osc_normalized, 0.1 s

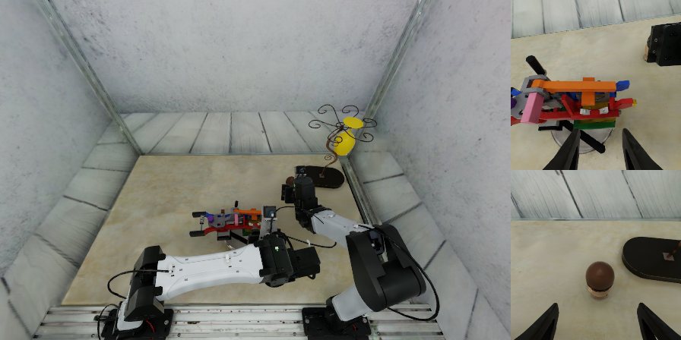R 438 -220 128, 87 1 -49, 1 -100 -1, 76. L 217 -77 207, 84 13 -53, 7 -99 -13, 36. Camera -55 -55 792, 66 -1 -75, -1 -100 0

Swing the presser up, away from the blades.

[-0.002, 0.001, 0.000, 0.000, 0.000, 0.000, -0.55, 0.000, 0.000, 0.000, -0.001, 0.000, 0.008, 0.24]
